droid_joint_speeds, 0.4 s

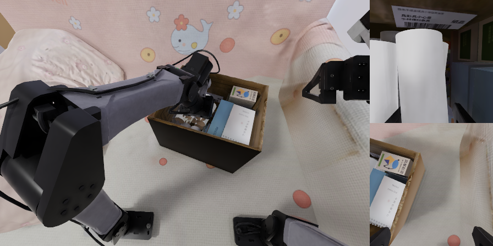R joints -14 76 100 -85 -6 -12, 270 -266 327, 49 0 -87, 0 -100 0, 92. L joints -31 105 77 -37 12 -17, 358 -28 104, 25 -37 -89, -32 -90 29, 49. Camera 50 19 565, 49 4 -87, 5 -100 -1

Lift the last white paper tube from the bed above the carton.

[0.00, 0.00, 0.00, 0.00, 0.00, 0.00, 0.00, 0.14, -0.18, 0.66, -0.86, 0.03, -0.17, 0.37]
